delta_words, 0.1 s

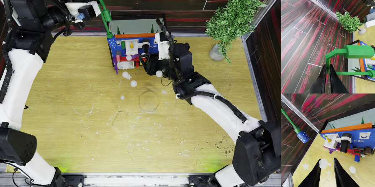R 22 618 433, -65 38 66, 74 52 43, 31. L -129 419 498, 76 8 64, 26 87 -41, 7. Camera 857, 1 91 42, 100 -1 0

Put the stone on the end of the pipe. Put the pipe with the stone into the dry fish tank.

R left 3 up 18 away 3 tipaway 2 tipleft 1 close 1 L right 38 up 20 away 29 tipaway 23 ccw 3 tipleft 11 close 7
